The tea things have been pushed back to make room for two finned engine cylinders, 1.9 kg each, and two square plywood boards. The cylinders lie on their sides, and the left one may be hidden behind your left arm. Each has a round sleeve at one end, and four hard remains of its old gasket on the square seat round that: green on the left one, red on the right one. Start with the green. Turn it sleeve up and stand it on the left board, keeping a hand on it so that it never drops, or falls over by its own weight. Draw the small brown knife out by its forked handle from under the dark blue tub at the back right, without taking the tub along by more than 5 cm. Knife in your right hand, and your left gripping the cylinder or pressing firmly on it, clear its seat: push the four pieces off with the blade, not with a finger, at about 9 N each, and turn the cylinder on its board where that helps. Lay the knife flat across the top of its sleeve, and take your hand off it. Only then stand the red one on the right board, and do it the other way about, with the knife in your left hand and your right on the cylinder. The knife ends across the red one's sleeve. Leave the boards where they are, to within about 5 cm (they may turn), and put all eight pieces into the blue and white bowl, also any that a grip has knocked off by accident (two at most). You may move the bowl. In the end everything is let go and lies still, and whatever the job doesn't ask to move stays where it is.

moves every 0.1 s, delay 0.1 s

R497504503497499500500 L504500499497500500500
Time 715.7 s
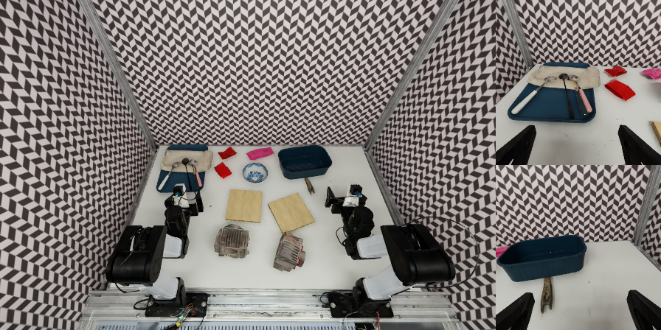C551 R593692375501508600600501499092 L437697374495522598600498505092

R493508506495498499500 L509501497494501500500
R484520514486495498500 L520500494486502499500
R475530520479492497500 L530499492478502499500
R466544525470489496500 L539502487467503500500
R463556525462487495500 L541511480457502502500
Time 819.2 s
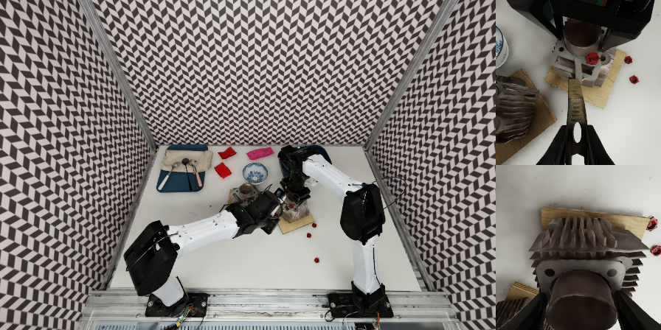C551 R545704367500600502548502412065 L521696347542579544573499431023

R501497500 L502496502
R501497500 L501497501
R501497500 L501498501
R501497500
R500497500
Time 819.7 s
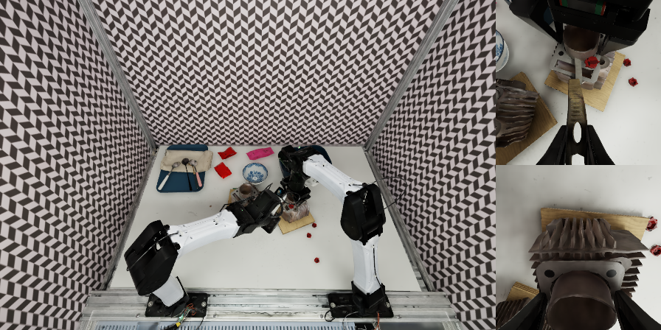C551 R545704367500600502547502412065 L522695347543579544572499431023

R500497500
R500498500
R500498500
hold
hold
hold
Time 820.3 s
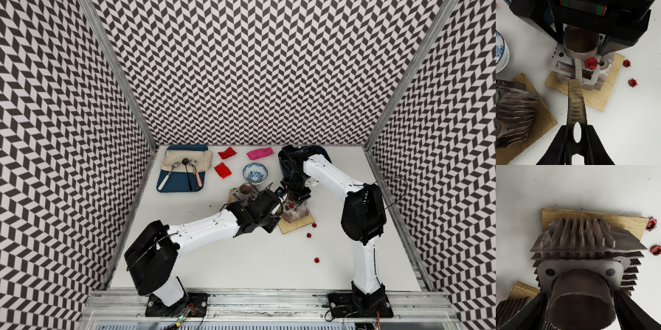C551 R545704367500600503547502412065 L522694348544578545573499431023

hold
R500500500500500500477 L499508500
R500500500500500500477 L499514500
R499500500500500500488 L500517496498502501490
R499500500500500500488 L500520491496503502490
R499500500500500500488 L507515484495506500490
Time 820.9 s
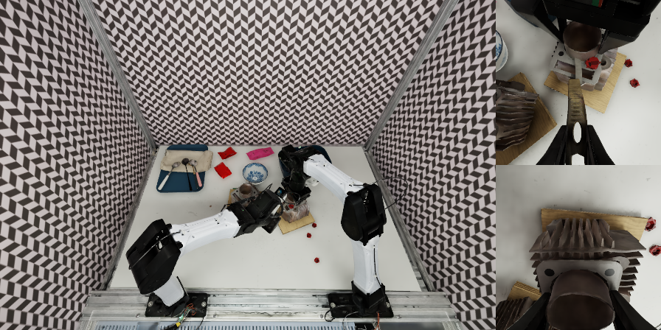C551 R545704367500600502547502412055 L522696348543578545573499431023

L513510479495509498490
L525508466493516495490
L536504454490523491490
L548500438488532487490
L559495421485541483490
L562492417484544482490
L557490420485541482490
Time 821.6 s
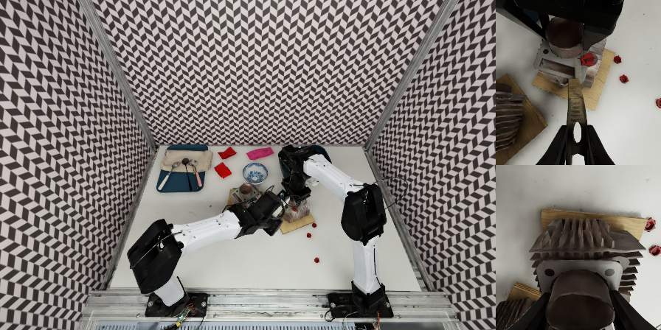C551 R545704367500600503547502412055 L525697345547579539569495427023

L522490458492521490490
L503488483497508495490
L487482495501498500490
L475474501504492502490
R500500501500500500521 L462476513507483506490
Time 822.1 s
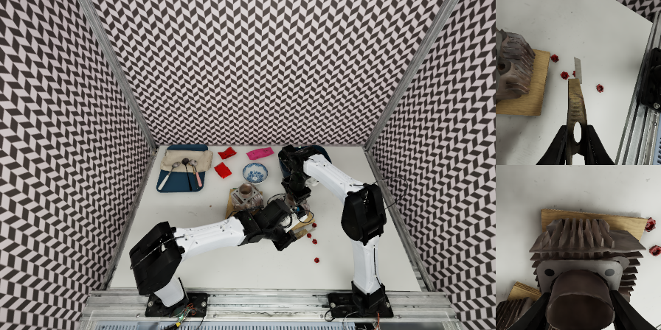C551 R545704367500600503547502412055 L537693326566575512541478412023

R500500501500500500521 L453486524508476509490
R500494500500500500515 L450500531508472512490
R500489500 L448510533507471513490
R501475499 L455512524505477512490
R503464498 L463510517504482509490
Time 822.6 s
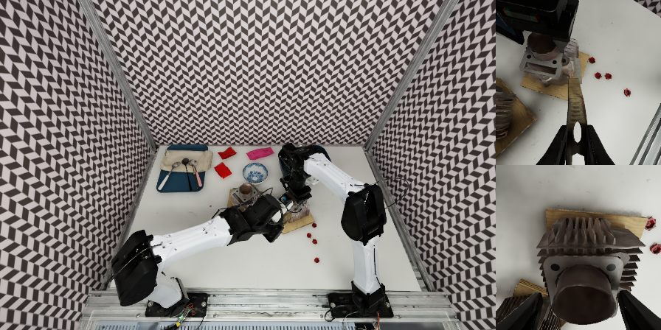C551 R545701368500600504546504411074 L525687336554576536564492423023

R509467495499495500500 L475506508502488506490
R516477490499492500500 L483504502501493504490
R530491484502483497500 L487503498500495503490
R538492483507474497500 L488503497500497502490
R543492484515465496500 L489503497500497502490
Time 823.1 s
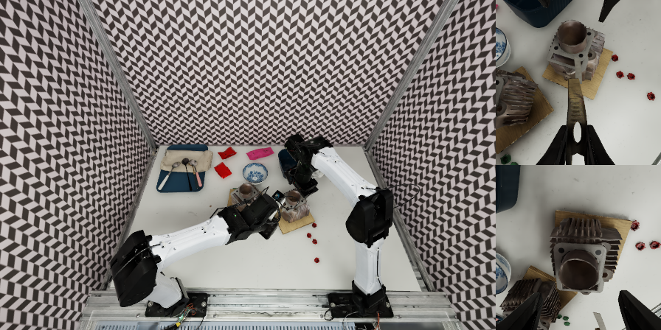C551 R549690366499600507552507415074 L520689340545578544572497430023

R544492491522458495500 L490502497
R544495495525455492500 L492502497
R544496499527453490500 L495502498
R543497501528453486500 L497502498
R543497501529453483500 L500502498
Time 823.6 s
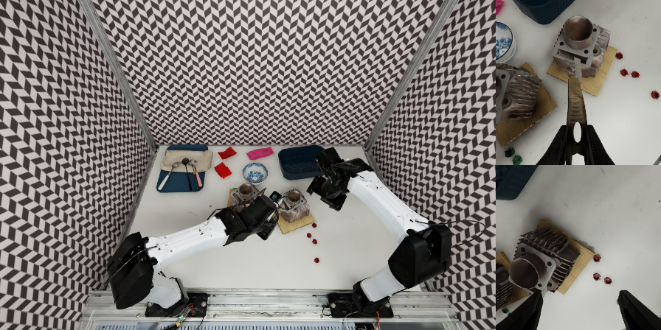C551 R570687355497596527584517448074 L517689340543578545574499432023

R538496503528458481500 L501500499
R533495506526462481500
R522495510521470483500
R515497511516477486500
R505498513511484491500
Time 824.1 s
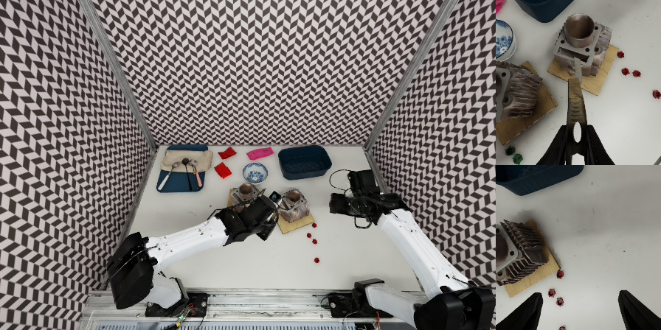C551 R586686351499586551599507490074 L517689340542579545574499433023

R501499512507489495500
R499500511505493497500
R498501509504495499500
R498501508503496499500
R498502508503497500500
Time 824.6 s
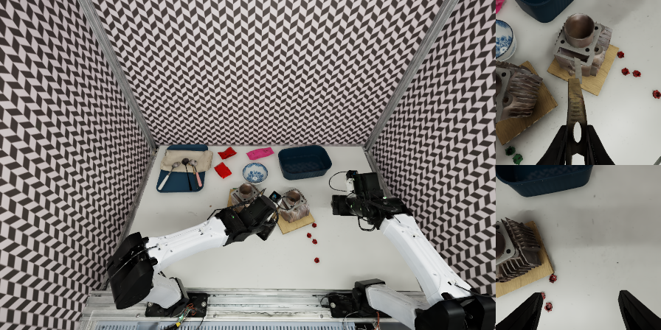C551 R587685353499583556600502500074 L517689340542579545574499433023

R498502507502497500500
R498502505
R498501503
R498502501
R499503500
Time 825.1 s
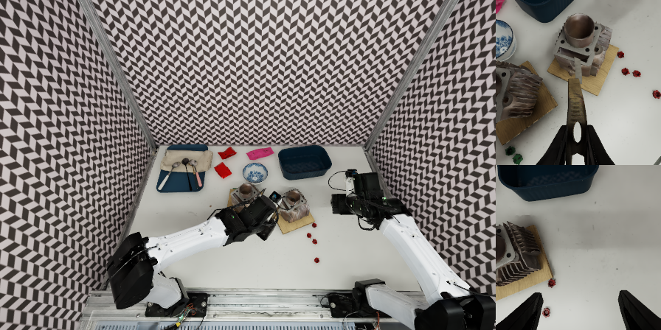C551 R587685355498581558600501502074 L517689340542579545574499433023

R500503499
R500502499
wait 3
R497504495499499500500 L505497505502500498490
R493508491497498500500 L509494509503500497490
R484520479493494499500 L522489523506500495490
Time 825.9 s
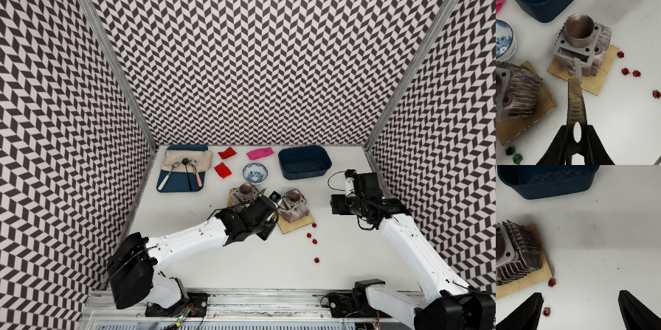C551 R587686354498582557600501503074 L517689340543578545574499433023

R476527470491491499500 L535485535508500493490
R467537458488488498500 L546486548508500493490
R465541452486487499500 L549490554508500494490
R468541454487488499462 L548496554506500495490
R474539458488491498462 L546501550505501496490
